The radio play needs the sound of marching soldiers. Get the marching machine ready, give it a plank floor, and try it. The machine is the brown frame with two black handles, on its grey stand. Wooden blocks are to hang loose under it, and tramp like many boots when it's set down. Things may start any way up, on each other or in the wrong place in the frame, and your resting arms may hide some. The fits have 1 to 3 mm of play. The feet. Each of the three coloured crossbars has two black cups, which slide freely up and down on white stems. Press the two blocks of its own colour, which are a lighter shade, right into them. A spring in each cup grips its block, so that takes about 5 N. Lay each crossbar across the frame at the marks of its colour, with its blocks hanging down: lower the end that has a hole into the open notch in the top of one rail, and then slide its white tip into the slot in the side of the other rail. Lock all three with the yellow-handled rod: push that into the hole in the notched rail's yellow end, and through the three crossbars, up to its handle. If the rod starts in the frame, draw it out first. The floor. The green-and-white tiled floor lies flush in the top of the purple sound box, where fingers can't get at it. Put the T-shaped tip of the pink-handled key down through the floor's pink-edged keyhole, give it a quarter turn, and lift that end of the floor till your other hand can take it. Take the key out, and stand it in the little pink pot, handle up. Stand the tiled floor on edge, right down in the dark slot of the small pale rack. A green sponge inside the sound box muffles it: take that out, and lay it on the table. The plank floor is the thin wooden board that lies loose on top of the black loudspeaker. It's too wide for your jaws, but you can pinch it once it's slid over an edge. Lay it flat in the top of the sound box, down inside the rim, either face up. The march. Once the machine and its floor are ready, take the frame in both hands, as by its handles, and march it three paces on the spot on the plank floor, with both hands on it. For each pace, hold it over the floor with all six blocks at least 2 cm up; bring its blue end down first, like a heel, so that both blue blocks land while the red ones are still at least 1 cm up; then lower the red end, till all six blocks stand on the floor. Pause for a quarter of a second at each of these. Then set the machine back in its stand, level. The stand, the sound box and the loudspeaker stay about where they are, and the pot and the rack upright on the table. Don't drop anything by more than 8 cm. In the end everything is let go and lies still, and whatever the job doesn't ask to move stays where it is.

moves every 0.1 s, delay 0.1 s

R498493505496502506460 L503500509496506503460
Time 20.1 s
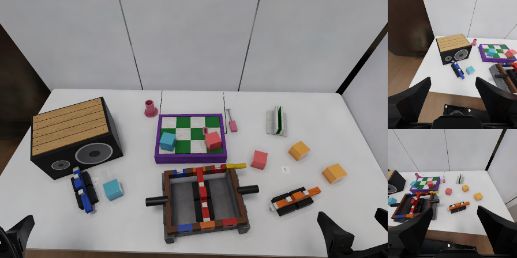C553 R568599279493552585600504506100 L415601278494558581600501506100

R495486510492504513460 L506499519491513505460
R493480516489507518460 L511499527489518508465
R492477519488509519466 L513496531490520509484
R491479522488510518479 L517496531492520510494
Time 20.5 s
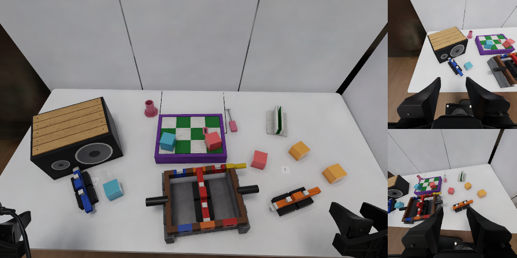C553 R567596282490559580598517500046 L418603282502568574599506492053

R490481523488509518493 L520497531493520510500
R489484525487510519500 L523499530494520510500
R489486526486512519500 L527501529494521510500
R486490527486511518500 L532503527495521509500
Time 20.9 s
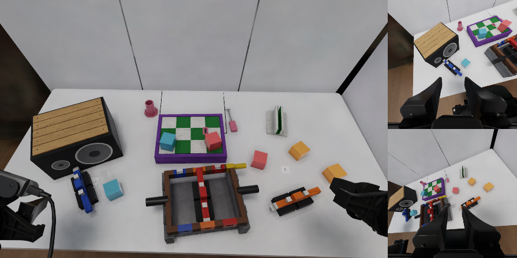C553 R564590290485567573592536486032 L424605290509577564593516467050

R485492528486512516500 L533505526496520510500
R486496530486514514500 L534506524497519510500
R488497533487515513500 L536508522497519510500
R487501533487514512500 L540510518497521510500
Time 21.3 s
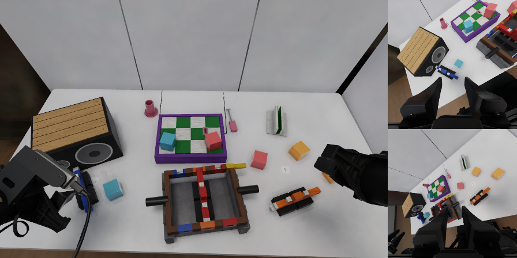C553 R559589296480575563582548469032 L433608296513582555582522447050

R485503532486514512500 L541511515498521510500
R483507531486514512500 L542513512498522510500
R482511530485514511500 L543514509499522510500
R486508520490510508500 L531508507500515506500
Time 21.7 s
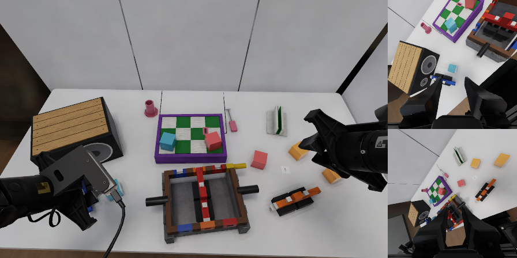C553 R555592307479583551568550446032 L447614300514588546561529426050

R486510518490510507500 L531509504500515506500
R485514520488511507500 L535513502499517507500
R487510517491509505500 L530509502500514505500
R486515516490510505500 L531512500500515505500
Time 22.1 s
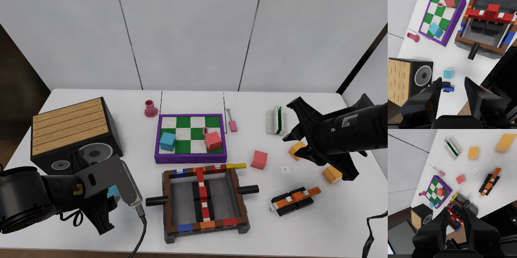C553 R551597314479589541557545431032 L456619299513590541544531416050

R485519517488511505500 L534516497500516506500
R487516515490510504500 L530512497500514505500
R487518514490510503500 L530516497501514504500
R485521513489511503500 L531521497501515505500
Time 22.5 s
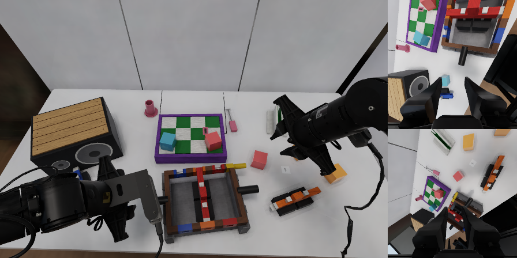C553 R547603318479593531547537420032 L464625297512592537527533409050

R487519512490510503500 L528521497500513504500
R486524512488512502500 L523525501500510503500
R484529513486513501500 L520529506500508502500
R483534511485515500500 L515527508501505501500
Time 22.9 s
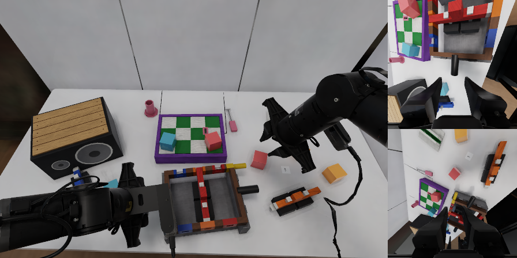C553 R543611321481596521536527411032 L471633297511593535513533407050

R485533508485514500500 L509522507
R487528506488512500500 L505516506
R491515504493507500500 L502510504
R493512502494506500500 L502508503
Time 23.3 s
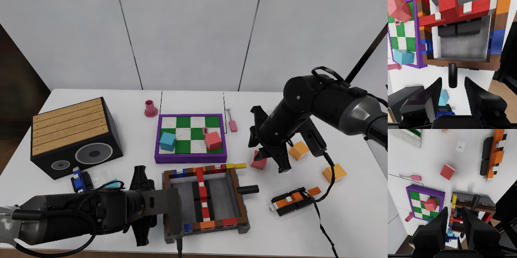C553 R539621323483598509524513404032 L475639298512593535509534406050

R493512502495505499500 L501507502
R493513502495505499500 L501507502
R494512502495505499500 L500506502
R495510502496504500500 L501506502
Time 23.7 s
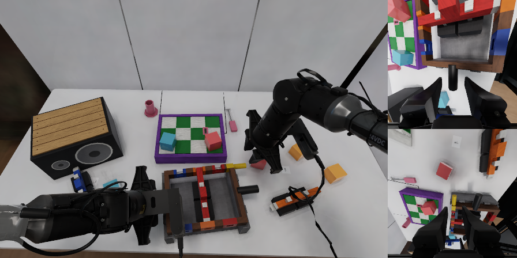C553 R537626324485599503518506402032 L475640299512593535509534407050

R496509502496504500500 L501506502
R496508502496504499500 L501506501
R495508502497504499500 L500505501
R496507501497503500500 L500505501
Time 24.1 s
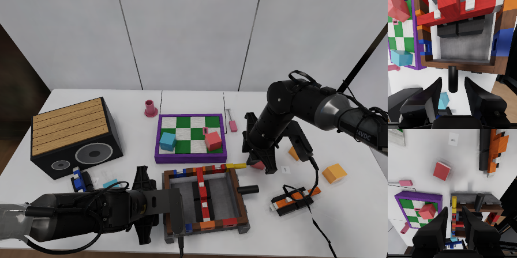C553 R536629324485599500514502401032 L475641299512593535509534407050

R497504500 L500505501
R498502501 L500504501
L500503500499500499460
L500503500499500499460
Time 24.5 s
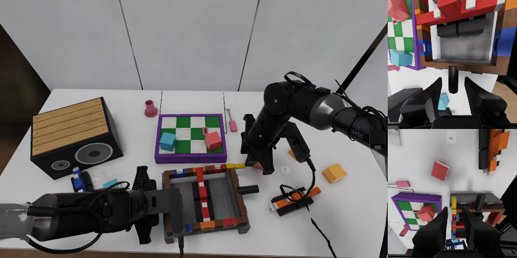C553 R536630324486599499513500401032 L475642300512593535509534407042

L500503500499500500465
L500503499500500500479
L500502499500500500479
L500502499499500500479
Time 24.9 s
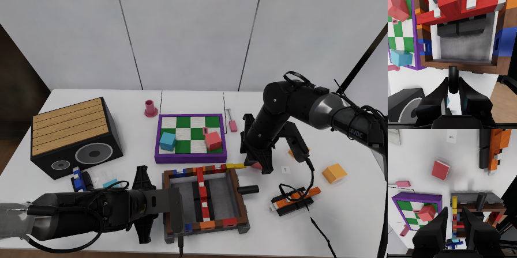C553 R535631324485599499512500401032 L475642300512593535509534407022

L500502500
L501502499
L501502500
L500502500
L500502500
L501502500
L500502500
L500502500
R498510500 L500502500
R496517500 L501502500
R495521500 L500502500
R495519501 L500502500
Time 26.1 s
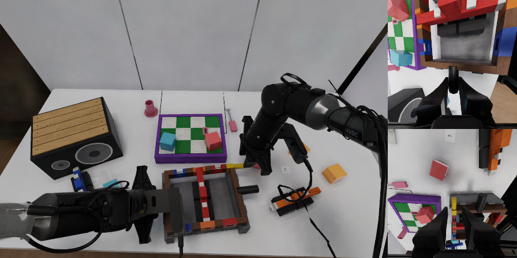C553 R535632324486599497512499401032 L475642300512593535510534407022

R496516501 L500502500
R497514501 L500502500
R497513500 L500502500
R497512500 L501502500
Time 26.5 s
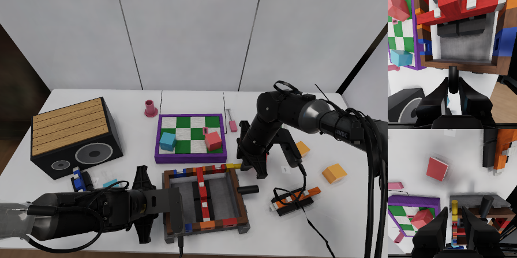C553 R534638324486599497512499401032 L475642300512593535510534407022

R497511500 L501502500
R498511500 L500502500
R498512500 L500502500
R498509500 L500502500
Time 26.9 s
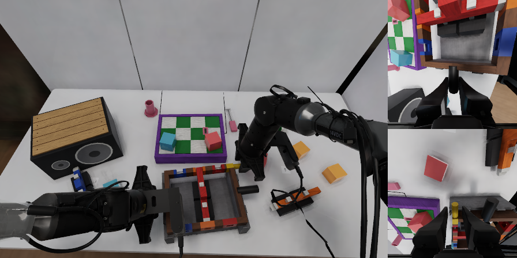C553 R533641324486599497512499401032 L475642300512593535510534407022

R498506500 L501502500
R499504500 L500502500
R499503499500500501468 L500502500
R500503499500500501468 L500502500
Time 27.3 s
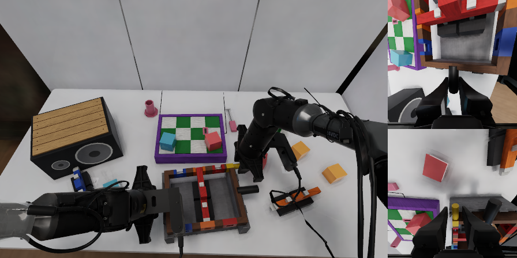C553 R533642324486599497512499401024 L475642300512593535510534407022

R500502499500500500483 L501502500
R500502500500500500487 L501502500
R500502500500500500487 L500502500
R500501500500500500487 L500502500
L500502500
L500502500
L501502500
L500502500
L500502500
L500502500
L500502500
L500502500
R503501501 L500502500
R506500501 L500502500
R508499501 L500502500
R508499501 L500502500
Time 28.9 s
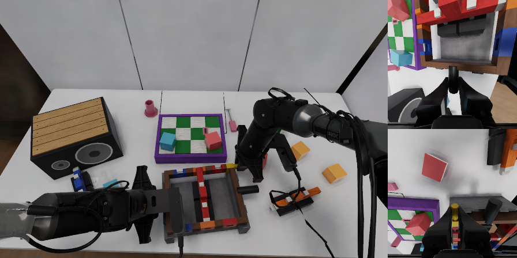C553 R533642324485599497512499401014 L475642300512593535510534407022

R511499501501500496490 L500502500
R514499502501501493490 L500502499
R515499502501501493490 L500502499
R516499502501501494490 L500502499
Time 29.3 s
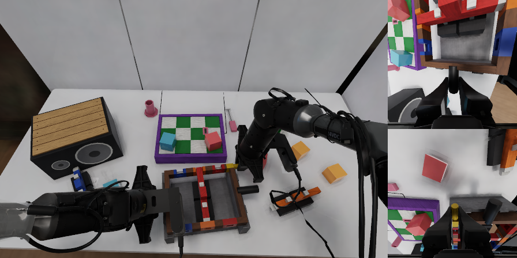C553 R533642324486599498511499401014 L475642300512593535510534407022

R518499503501500496490 L501502499
R518499503 L500502499
R519499503
R519499503
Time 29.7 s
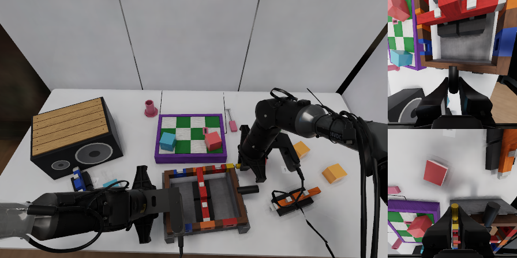C553 R535642324487599498511499401014 L475642300513593535510534407022

R518499503 L500502499
R518499503
R518500503
R518500502
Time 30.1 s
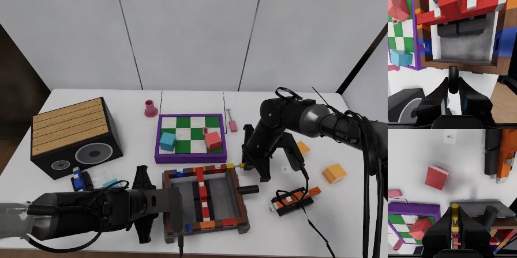C553 R538642325488599498511500401014 L475642300513593535510534407022

R518499502
R518499502 L500502499
R517499502 L500502499
R517499502 L500502499
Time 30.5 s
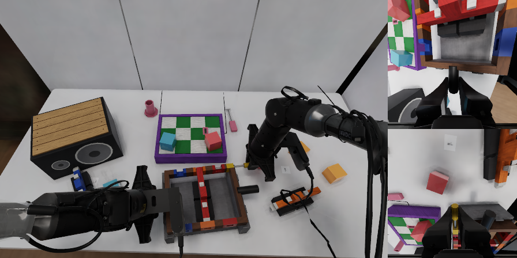C553 R541642325488599498511499401014 L475642300513593535510534407022

R517499502 L500502499
R517499502
R517499502
R518499502
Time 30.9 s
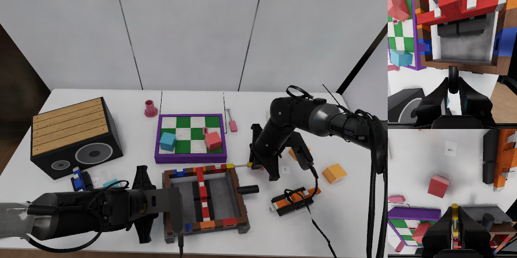C553 R543642325488599498511500401014 L475642300513593535510534407022

R517499502 L500502499
R517499502499500499490 L500502499
R517499502 L500502499
R519499503500500496490 L500502499
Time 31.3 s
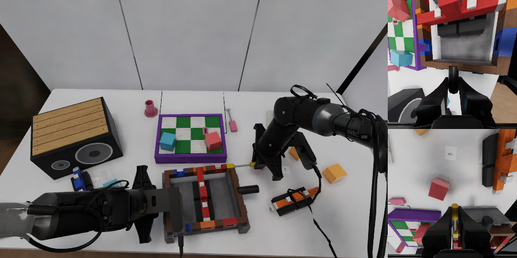C553 R545642326487599498511499401014 L475642300513593535510534407022

R521499504501501492490 L499502499
R523499504502501491490 L498502499
R523499504501501493490 L498502499
R521499503500500497490 L499502499
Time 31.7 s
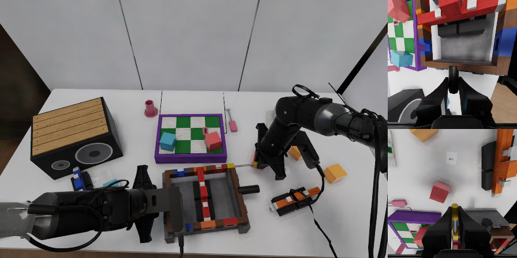C553 R548642326490600499512500401014 L476642300513593535510534407021

R521499502 L499502498
R518500503 L498502498
R519499503501500495490 L498502499
R500500500500500500490 L498502499
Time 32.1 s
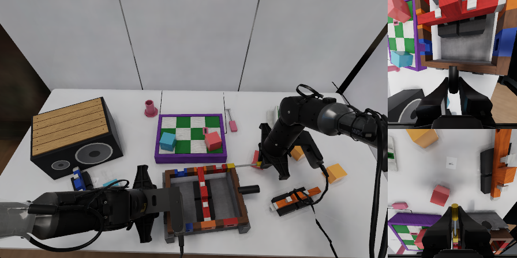C553 R550643326490600498511499401014 L476642300514593535510534407022

L498502499
R503500501 L498502499
R503500500 L498502499
R505499500500500501490 L498502499
R508498500499500503490 L498502499
R510497500499500504490 L498502499
R513497501500500500490 L498502499
R516497501500501496490 L498502499
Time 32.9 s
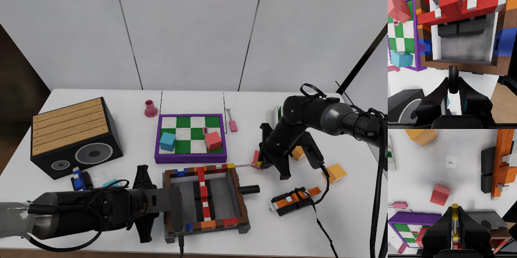C553 R550642326487599498511499401014 L476642300514593535510534407022

R517498501501501494490 L498502499
R519498502501501494490 L498502499
R521498503501501494490 L498502499
R519498501500501496490 L498502499
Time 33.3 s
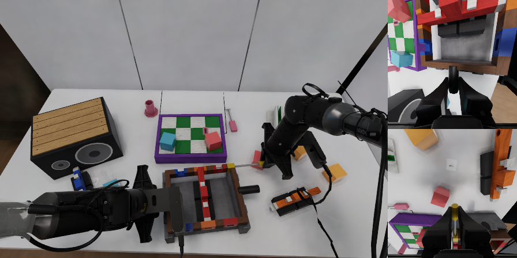C553 R552642326489599499511500401014 L476642300514593535510534407022

R519498501500500497490 L498502499
R518498502500499499490 L498502499
R516497502500499500490 L498502499
R515497502 L498502499
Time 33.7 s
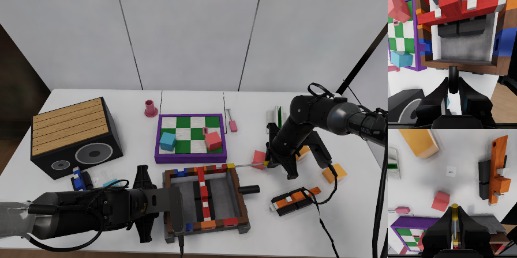C553 R556643327489599498511500401014 L476642300514593535510534407022

R513497501 L498502499
R511497501 L498502499
R510497501 L498502499
R511497501 L498502499
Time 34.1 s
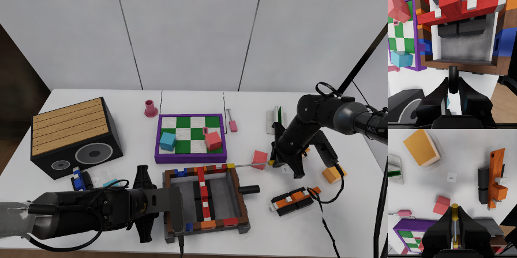C553 R559643327489599499511500401014 L476642300514593535510534407022

R510498502 L498502499
R510498502 L498502499
R510498502 L498502499
R510498501 L498502499
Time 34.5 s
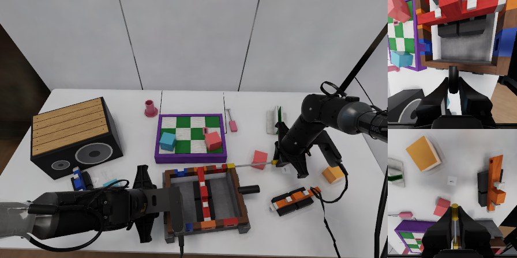C553 R562643327489599499511500401014 L476642300514593535510534407022

R511498502 L498502499
R511499502 L498502499
R510499502 L498502499
R511499502 L498502499
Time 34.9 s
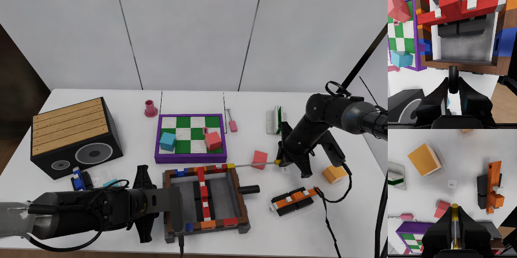C553 R564643328489599499511500401014 L476642300514593535510534407022

R512499502499500502490 L498502499
R511498502 L498502499
R511498502 L498502499
R510497503 L498502499
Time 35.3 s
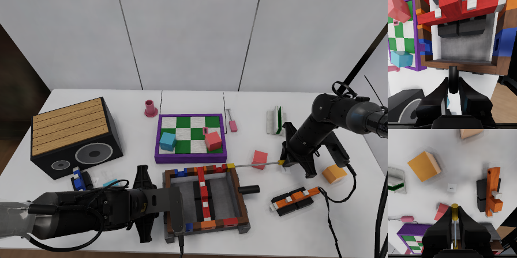C553 R567644328487599498511500401014 L476642300514593535510534407022

R509496503 L498502499
R510496503 L498502499
R511496503499499501490 L498502499
R510496503 L498502499
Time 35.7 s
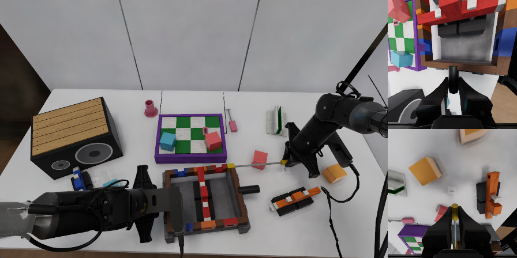C553 R569644328487599498511500401014 L476642300514593535510534407022

R510496502 L498502499
R510496502 L498502499
R509496502 L498502499
R510496503 L498502499
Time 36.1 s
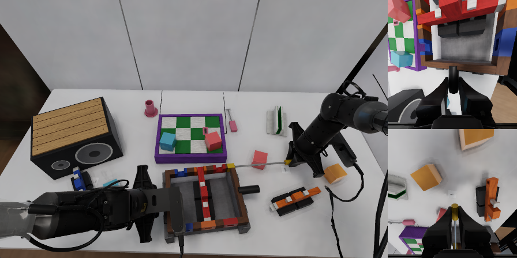C553 R572645328486599498511500401014 L476642300514593535510534407022

R510496503 L498502499
R510496502 L498502499
R510496502500499501490 L498502499
R510496503 L498502499
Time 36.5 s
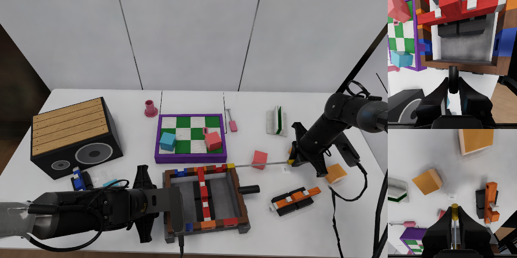C553 R574645329486599498511499401014 L476642300514593535510534407022

R509496503 L498502499
R509496504 L498502499
R510496503 L498502499
R509496503 L498502499
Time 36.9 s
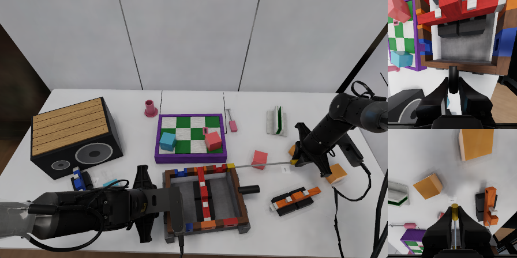C553 R577646329485599498512500401014 L476642300514593535510534407022

R509497503 L498502499
R509497504 L498502499
R509496504 L498502499
R506495503 L498502499
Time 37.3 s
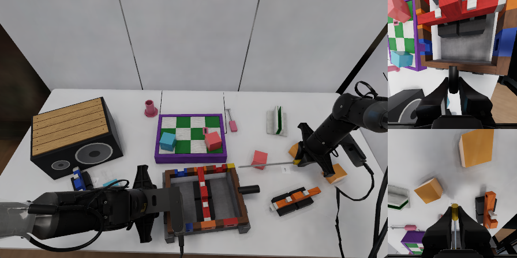C553 R579647329485599498512499401014 L476642300514593535510534407022

R504495502 L498502499
R502495502 L498502499
R502495502 L498502499
R502494502 L498502499
R502494502 L498502499
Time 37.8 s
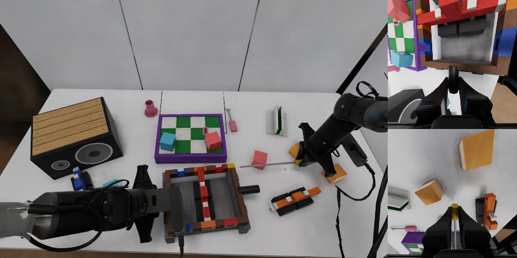C553 R580647330485599498512499401014 L476642300514593535510534407022

R502495501 L498502499
R501497500 L498502499
R501498499 L498502499
L498502499
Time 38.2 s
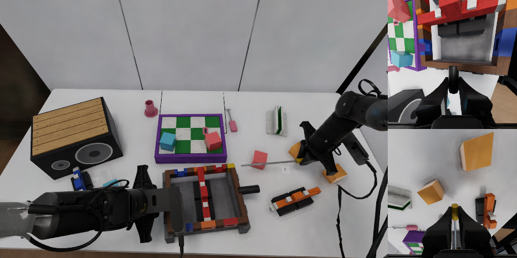C553 R580646330485599497512499401014 L476642300514593535510534407022

L498502499
L498502499
L498502499
R507488499502500499490 L498502499500500501529
R514477497504499499490 L498502499500500501529
R517465490509497497490 L497483493500500500522
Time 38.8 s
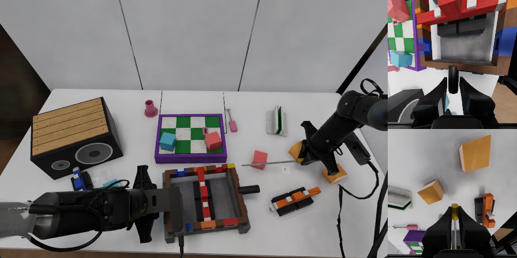C553 R581645330485599498512499401014 L476642300513593535510534407027

R516459484514495495490 L499462489
R515458480517494492490 L498448484
R516461479519493490490 L496444482
R519466480519493488490 L497460488
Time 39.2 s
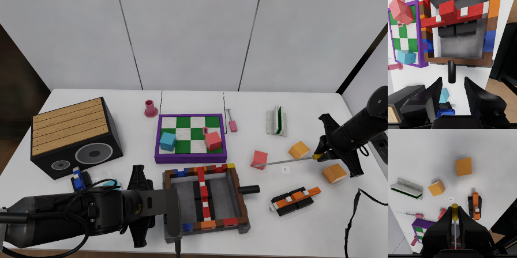C553 R586630324489599513517514402014 L474634296512593535509534406049

R522471480519492486490 L498476494
R521483483514492487490 L500487499
R519494486509493489490 L502489500
R514510486502494493490 L503489501502501497500
